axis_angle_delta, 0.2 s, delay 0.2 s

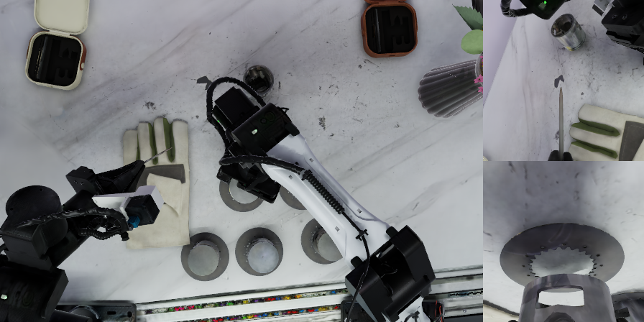R 265 -12 56, -37 16 -92, -43 -90 2, 59. L 296 163 193, 62 -57 -55, -78 -34 -53, 2. Camera 274 12 865, 5 -2 -100, -1 -100 2

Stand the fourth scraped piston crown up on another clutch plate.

right position: -0.1 0.4 -2.1; rotation: 0.69 -0.73 0.02 0.8; gripper: 1.8
left position: 0.0 0.0 0.0; rotation: -0.51 0.18 -0.84 0.1; gripper: 0.0
